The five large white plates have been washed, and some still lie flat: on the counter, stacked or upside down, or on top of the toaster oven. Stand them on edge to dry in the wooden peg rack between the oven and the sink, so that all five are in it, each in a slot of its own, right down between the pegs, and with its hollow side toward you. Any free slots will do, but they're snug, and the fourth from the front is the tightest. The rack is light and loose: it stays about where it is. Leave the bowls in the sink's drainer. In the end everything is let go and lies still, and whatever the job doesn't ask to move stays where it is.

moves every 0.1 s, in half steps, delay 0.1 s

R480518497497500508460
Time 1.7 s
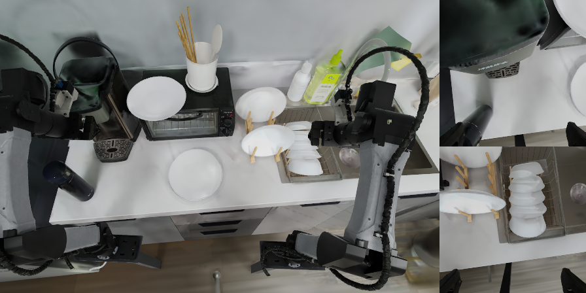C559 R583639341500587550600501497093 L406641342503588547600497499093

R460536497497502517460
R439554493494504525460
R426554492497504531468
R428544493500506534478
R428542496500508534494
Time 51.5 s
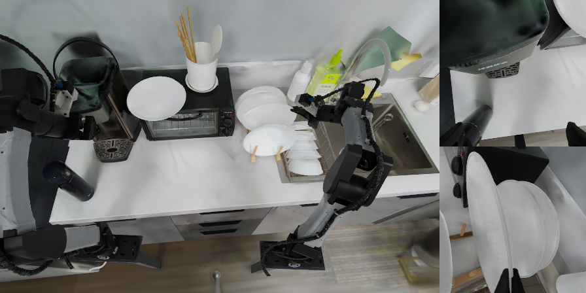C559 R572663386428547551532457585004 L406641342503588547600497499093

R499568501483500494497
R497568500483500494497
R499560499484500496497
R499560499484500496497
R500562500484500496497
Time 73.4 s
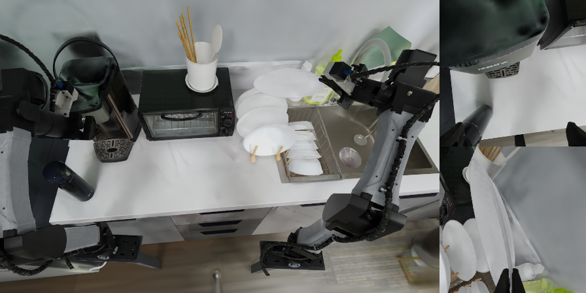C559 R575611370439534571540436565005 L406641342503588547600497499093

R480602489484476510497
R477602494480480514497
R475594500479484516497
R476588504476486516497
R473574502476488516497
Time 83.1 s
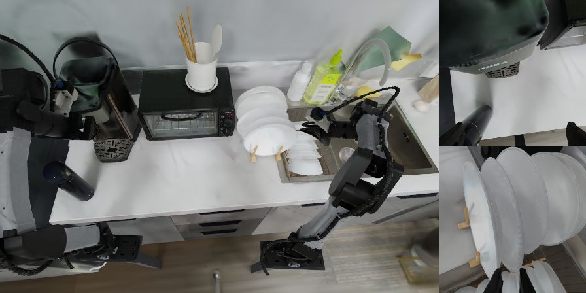C559 R581668370428554543535474590018 L406641342503588547600497499093

R501428465511498506500
R500440480513500504500
R503452494514500503500
R506456500514502503500
R507458501514502503500
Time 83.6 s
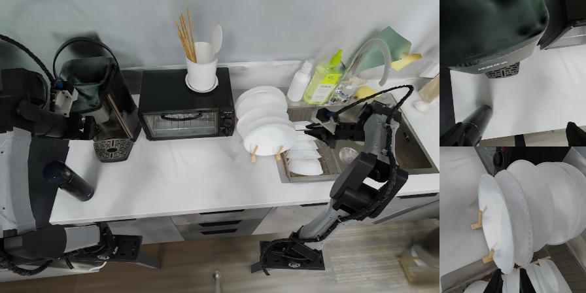C559 R581663364427554541533476591018 L406641342503588547600497499093

R507458504514504503500
R507460504514502503500
R501468504511502503500
R499482504507500504500
R499496501
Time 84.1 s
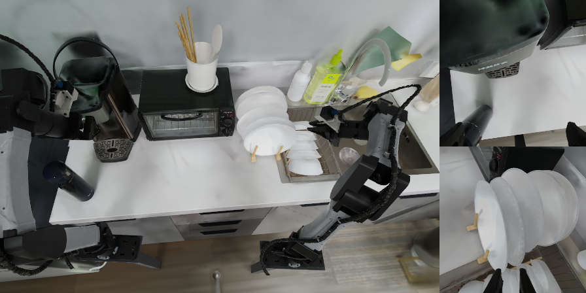C559 R582658364427552545534471589018 L406641342503588547600497499093

hold
R501504501
R501506501
R501506501
R501506501
R501506501
R501506501
R501506501
R501506501
R501506501
R501504501
R501504501
R501504501
hold
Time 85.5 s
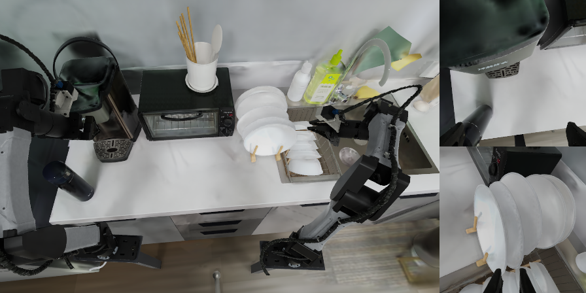C559 R582658364427550545535470589018 L406641342503588547600497499093

hold
hold
hold
hold
hold
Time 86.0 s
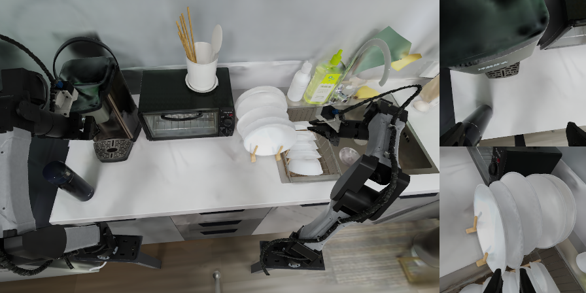C559 R582658365426550545535471589018 L406641342503588547600497499093

done
